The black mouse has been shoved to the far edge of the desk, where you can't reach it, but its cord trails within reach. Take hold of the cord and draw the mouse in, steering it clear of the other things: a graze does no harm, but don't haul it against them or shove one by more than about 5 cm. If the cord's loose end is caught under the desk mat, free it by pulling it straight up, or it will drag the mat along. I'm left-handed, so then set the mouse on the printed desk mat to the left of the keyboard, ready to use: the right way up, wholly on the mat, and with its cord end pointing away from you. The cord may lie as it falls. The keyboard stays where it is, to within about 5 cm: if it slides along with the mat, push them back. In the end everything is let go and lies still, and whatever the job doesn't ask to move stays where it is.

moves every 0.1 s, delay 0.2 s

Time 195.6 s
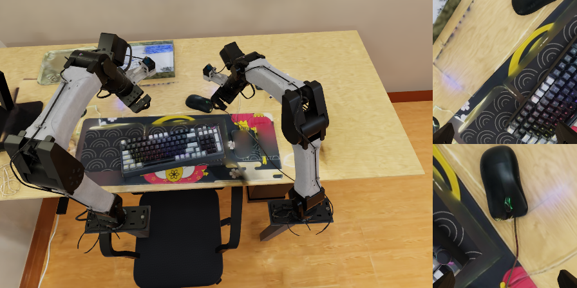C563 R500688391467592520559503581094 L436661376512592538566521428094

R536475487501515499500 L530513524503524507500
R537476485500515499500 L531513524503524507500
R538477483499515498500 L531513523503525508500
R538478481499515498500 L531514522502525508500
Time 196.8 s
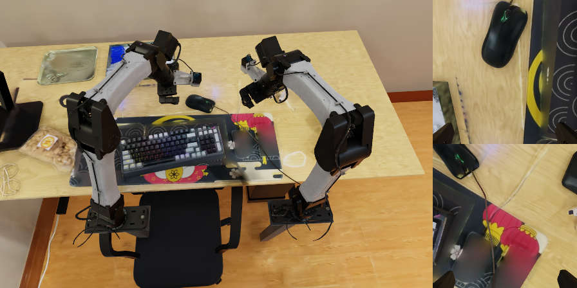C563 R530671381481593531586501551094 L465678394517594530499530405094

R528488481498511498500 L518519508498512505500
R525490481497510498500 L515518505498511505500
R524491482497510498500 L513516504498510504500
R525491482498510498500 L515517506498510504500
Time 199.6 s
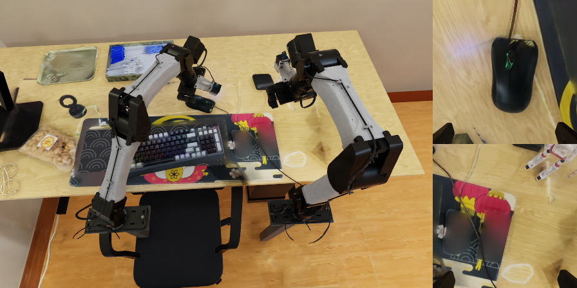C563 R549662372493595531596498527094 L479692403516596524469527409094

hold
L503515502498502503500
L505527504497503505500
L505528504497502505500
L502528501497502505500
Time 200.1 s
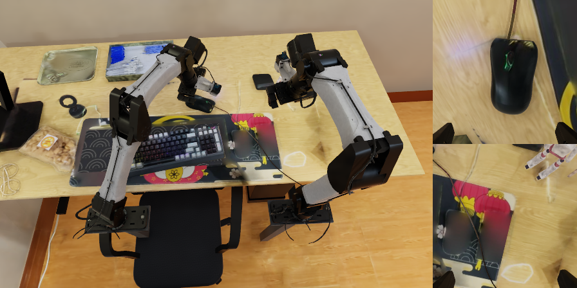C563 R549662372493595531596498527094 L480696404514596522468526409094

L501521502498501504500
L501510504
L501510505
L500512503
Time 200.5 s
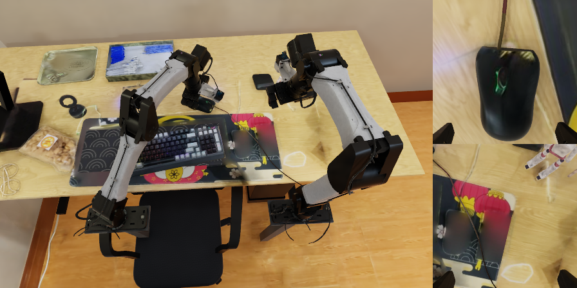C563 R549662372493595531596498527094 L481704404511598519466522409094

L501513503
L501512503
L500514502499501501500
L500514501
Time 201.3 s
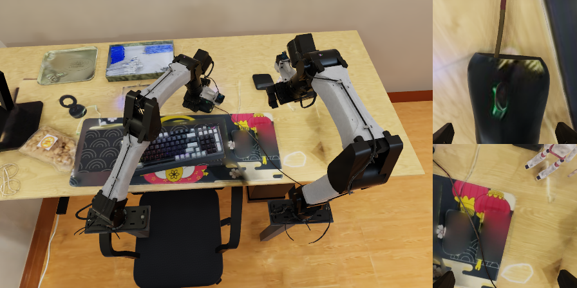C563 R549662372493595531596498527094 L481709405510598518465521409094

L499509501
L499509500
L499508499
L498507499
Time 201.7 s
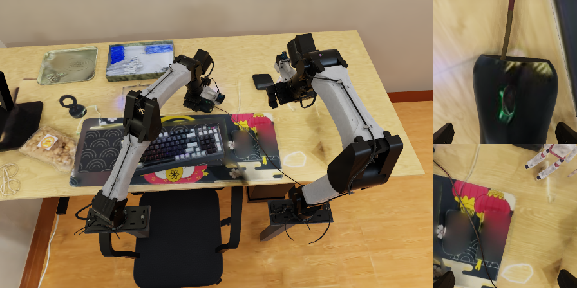C563 R549662372493595531596498527094 L481710406510598519465522409094

L498507499498500501494
L498506499498500501494
L499505500499500501488
L498502499499500500488
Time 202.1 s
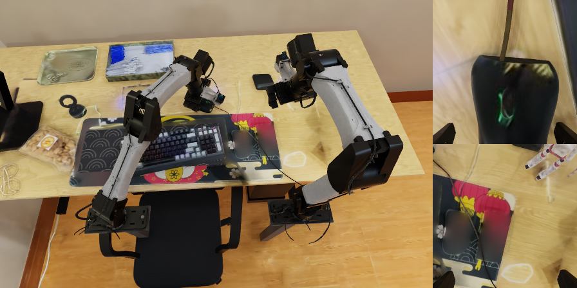C563 R549662372493595531596498527094 L482711406510598519465522409089

L498502499499500500488
L498502499499500500488
L498502499499500500488
L499502500500500500488
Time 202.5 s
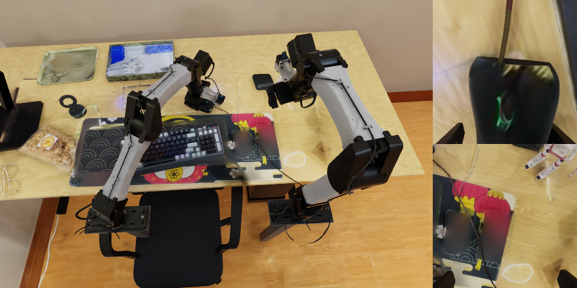C563 R549662372493595531596498527094 L481711406510598518465521409071

L499502500500500500488
L499502500500500500488
L499502500500500500494
L499502500500499500494
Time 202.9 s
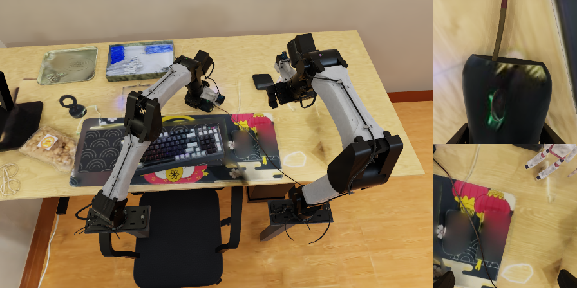C563 R549662372493595531596498527094 L481711406510598518465521409062

L499502500500500500494
L499502500500500500504
L499502500
L499502500
L499502500
L499502500
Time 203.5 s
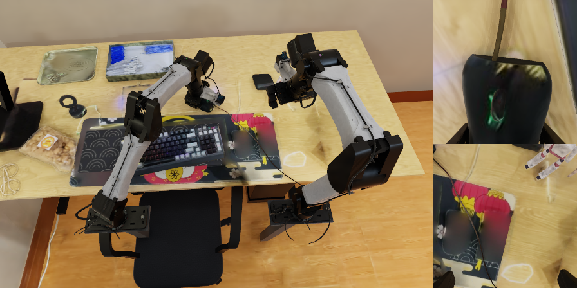C563 R549662372493595531596498527094 L481711406510598518465521409062

L499502500
L499502500
L499502500
hold
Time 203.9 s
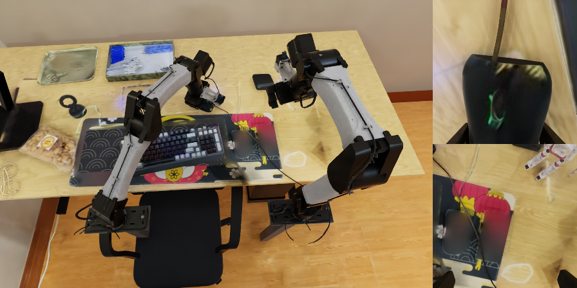C563 R549662372493595531596498527094 L481711406510598519465521409062

L499502500
L499502500
hold
L494485498499493500500
L489469497499487500500
L478458493499479500500
L469448492501474500500
L459452491502471500500
L453453492505470499500
L466459498507477498500
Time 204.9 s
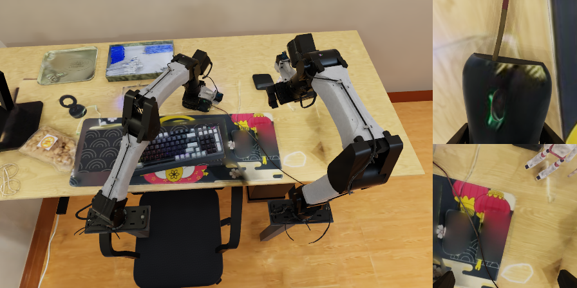C563 R549662372493595531596498527094 L472707401503599514485514402062

L469466501508478497500
L469472502509478497500
L472475500507480498500
L468472500508479498500
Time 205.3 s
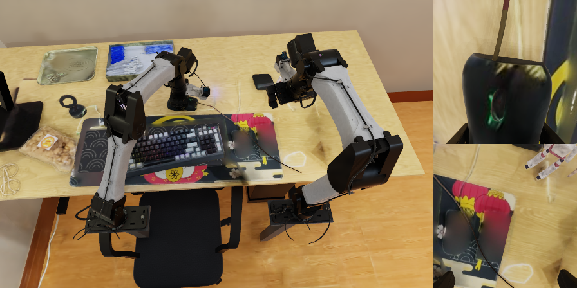C563 R549662372493595531596498527094 L461704398499599514503514401062

L465470503510477498500
L469471502509480498500
L467471502509479498500
L465473502509478498500
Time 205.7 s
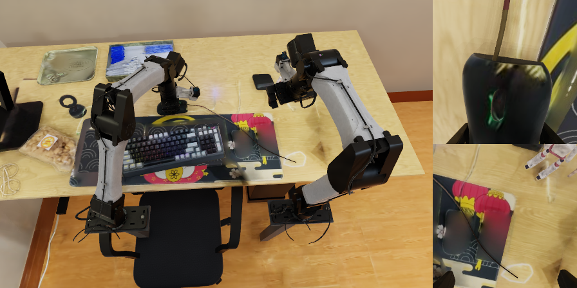C563 R549662372493595531596498527094 L450704394495599513522514403062

L469475500508480499500
L466474500508479499500
L464475500508478499500
L469475500508480499500
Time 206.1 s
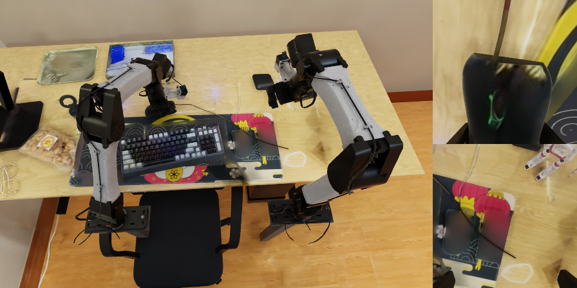C563 R549662372493595531596498527094 L438704392492599513541515410062

L465475499508479500500
L463476499508478500500
L469477499507481500500
L465477499507479500500
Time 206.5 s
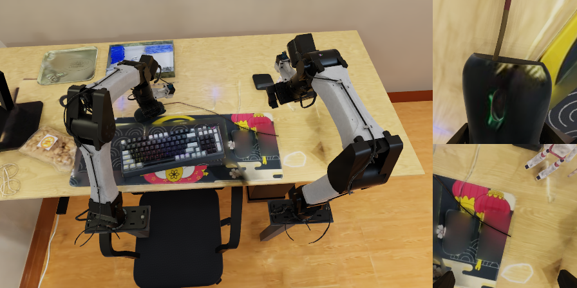C563 R549662372493595531596498527094 L428704389490599512555516418062

L463477498507478500500
L468477497507481501500
L464477496507479501500
L462478495507477501500
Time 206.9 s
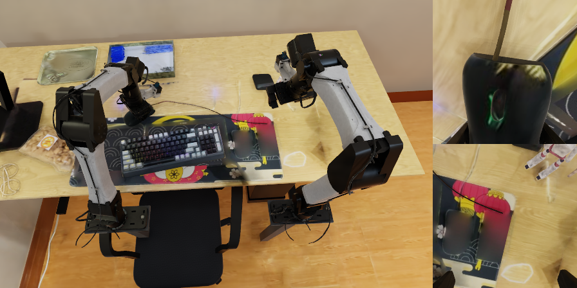C563 R549662372493595531596498527094 L415703386487599510572516432062

L470479497507481501500
L467479495506479502500
L466479493506477502500
L464480489506474502500
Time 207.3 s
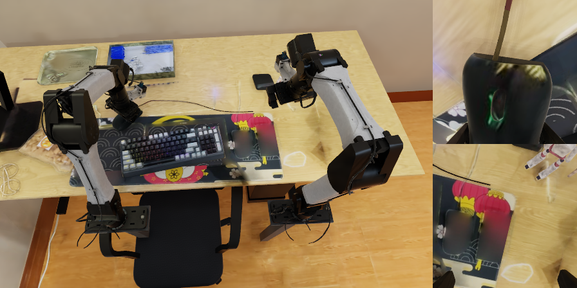C563 R549662372493595531596498527094 L405703383485599507582516445062

L463481487506471503500
L464482481506474503500
L466483477506478503500
L466483473506481503500
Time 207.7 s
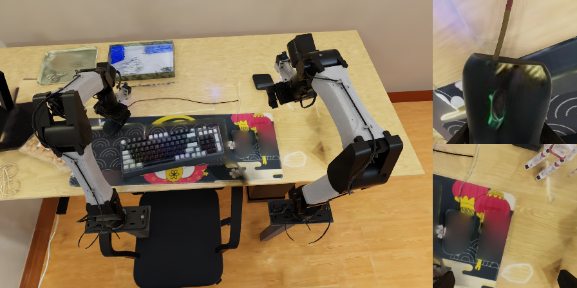C563 R549662372493595531596498527094 L393704376483599503594517469062

L474481485507486503500
L480483484507486504500
L485486478506485504500
L486488468505483503500
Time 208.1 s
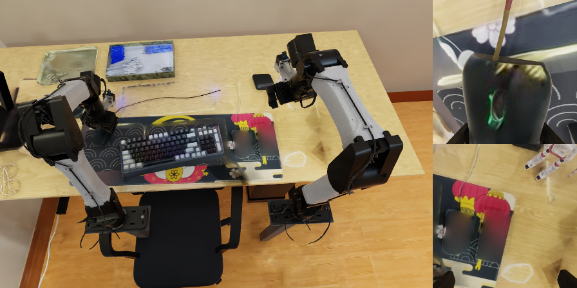C563 R549662372493595531596498527094 L386704368482598501597518482062

L487486477505486503500
L487490482506487504500
L490495486506488504500
L491499484505489504500
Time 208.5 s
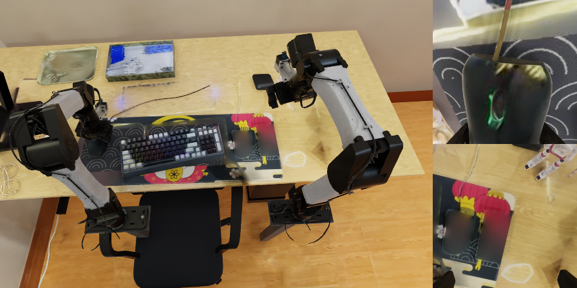C563 R549662372493595531596498527094 L383706356482598499598518495062

L490497488505490504500
L490496497506492504500
L491496503506494505500
L492496506506495504500
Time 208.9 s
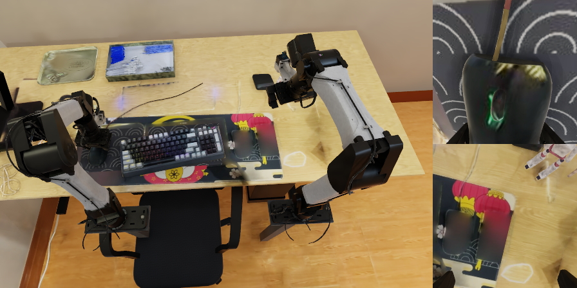C563 R549662372493595531596498527094 L383710349483598497598517502062

L493496505505495504500
L493498504504496503500
L494500503503496503500
L494503503502497503500
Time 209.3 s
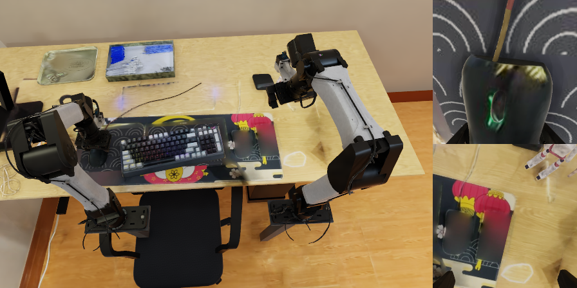C563 R549662372493595531596498527094 L382711350481598499598519504062

L495505503502497502500
L495505503502497502500
L496504502502497501500
L496504502501497501500
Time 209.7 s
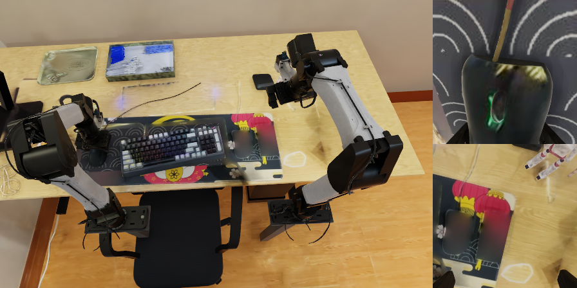C563 R549662372493595531596498527094 L382711350480598500598520504062

L496504502501497501500
L496504502501497501500
L496504502501497501500
L496504502501497501500
L496504502501497501500
L496504502501497501500
L496504502501497501500
L496504502501497501500
L496504503501497501500
L496504502501497501500
L496504502501497501522
L496504502501497501522
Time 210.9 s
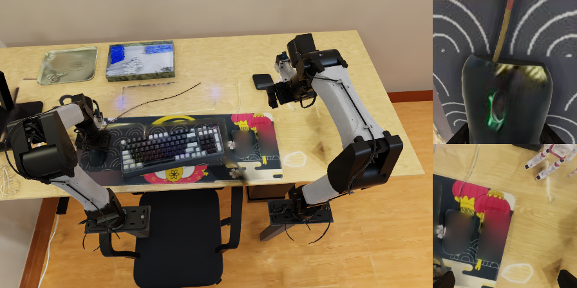C563 R549662372493595531596498527094 L382711350480598500598520505062

L496503503501497501515
L501505502
L501505502
L501505502
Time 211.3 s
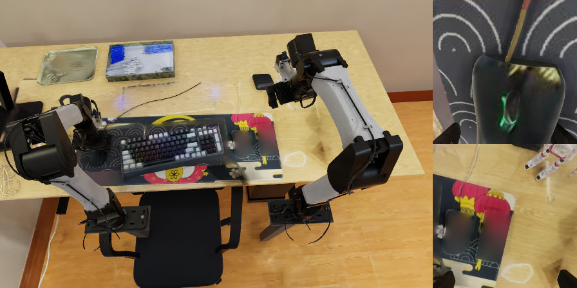C563 R549662372493595531596498527094 L380711350478597500597522506083

L504489502
L507474502
L508454503501498498511
L507435505503498498511
L502422505508498494506
L500421500509499489500
L499432494507500486500
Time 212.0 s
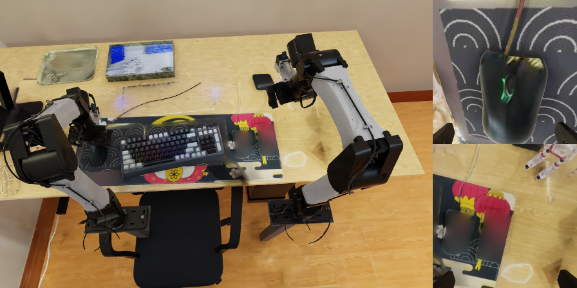C563 R549662372493595531596498527094 L382698353480598503598520507094

L499441491505501486500
L505461491503502490500
L509474492502503493500
L509483494501502496500
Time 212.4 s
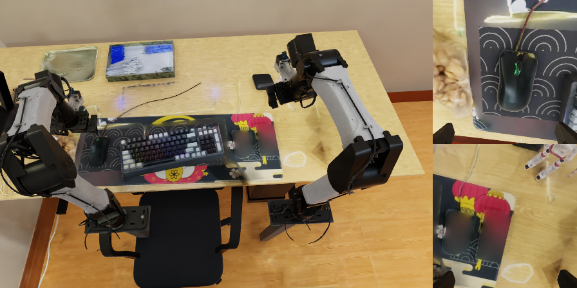C563 R549662372493595531596498527094 L379681352492599510599507510094

L505484497
L503484500
L501484501503500501500
L501484501503500501500
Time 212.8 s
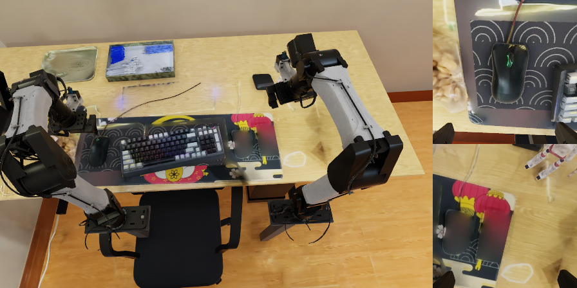C563 R549662372493595531596498527094 L381681351495599509600504508094

L500484501503500501500
L500484501503500501500
L500484502504500501500
L500484502504500501500
L500484502504500501500
L500484502504500501500
L500484502504500501500
L500484502504500501500
L500485502503500501500
L500489501
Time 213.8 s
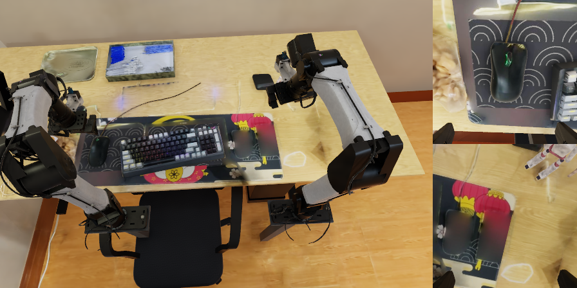C563 R549662372493595531596498527094 L381680351495599510600504508094

L500495500
hold
hold
hold
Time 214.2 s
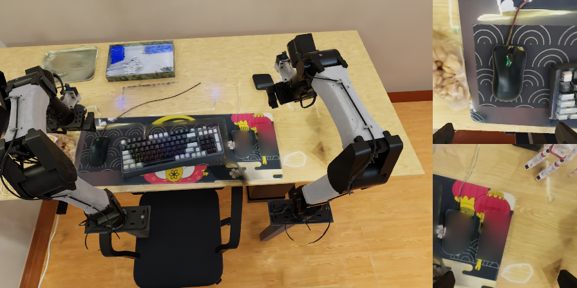C563 R549662372493595531596498527094 L381677351494599511600505508094

hold
hold
hold
hold
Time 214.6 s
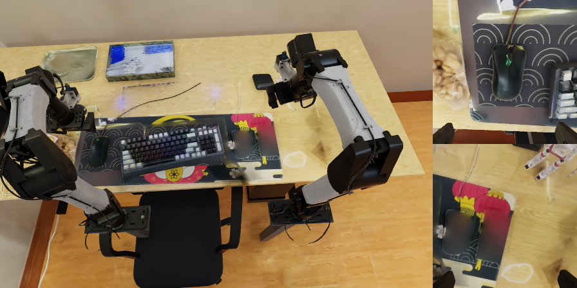C563 R549662372493595531596498527094 L381677351495599511600505508094

done
